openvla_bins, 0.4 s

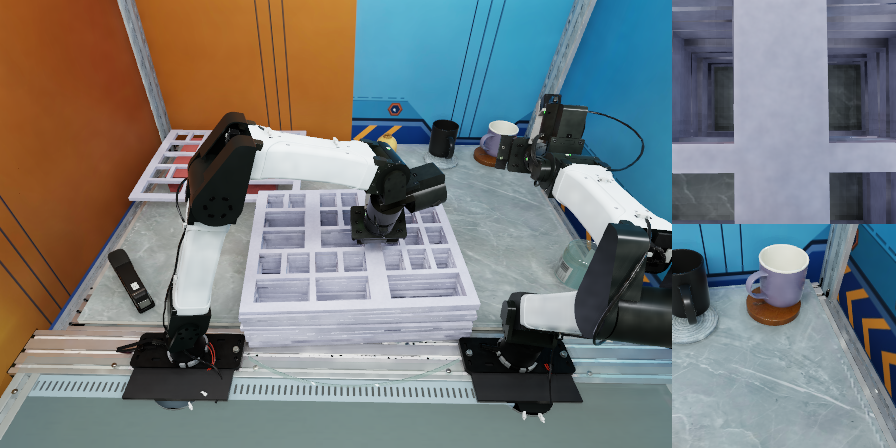R 405 -152 824, 24 -30 92, 97 14 -20, 93. L 75 27 812, -4 36 93, 100 -2 5, 32. Camera 676, 1 -74 -67

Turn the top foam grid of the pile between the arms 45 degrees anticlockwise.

128 128 128 128 128 128 255 120 110 124 129 98 98 0
